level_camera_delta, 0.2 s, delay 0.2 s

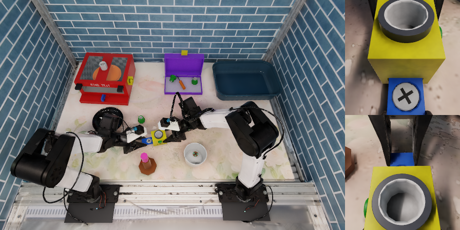R -30 793 362, -81 56 -18, -22 1 98, 50. L -127 811 339, 79 59 18, 23 0 -97, 31. Camera 833, 1 86 51, 100 -1 0

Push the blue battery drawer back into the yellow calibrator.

R500500500500500500457 L522500506500500500469
